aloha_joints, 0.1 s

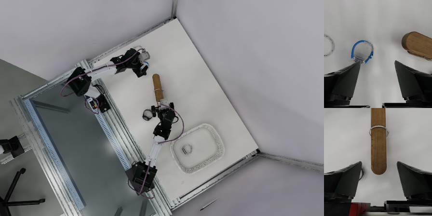R joints 36 102 66 0 -29 -18, 340 33 131, 29 81 -51, 94 -35 -1, 85. L joints 9 86 48 -12 15 2, 361 320 85, 66 -16 -74, -4 -98 18, 84. Camera 246 -106 1397, 7 10 -99, 86 -51 1
[0.153, 1.509, 0.843, -0.216, 0.254, 0.033, 0.98, 0.629, 1.788, 1.161, -0.001, -0.499, -0.317, 1.00]

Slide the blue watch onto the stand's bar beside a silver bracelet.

[0.264, 1.527, 0.737, 0.074, 0.493, 0.299, 0.99, 0.629, 1.788, 1.162, -0.010, -0.495, -0.315, 1.00]
